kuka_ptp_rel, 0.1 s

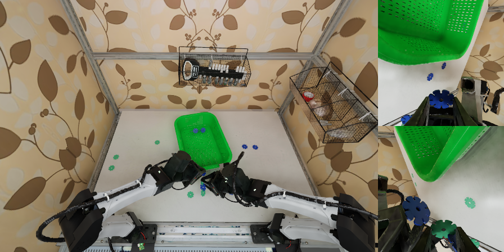R joints 56 68 34 -2 -5 90, 182 -6 128, 36 71 -60, -34 -50 -80, 31. L joints -48 72 42 -9 13 -83, 219 9 148, 34 -71 -62, 33 -53 78, 31. Camera -114 63 882, 64 0 -77, 0 -100 0

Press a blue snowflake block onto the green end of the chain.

R: GRIP(20.2)
L: PTP_REL {A1 -0.11, A2 -0.01, A3 -0.12, A4 0.14, A5 -0.07, A6 -0.07}
L: GRIP(20.1)
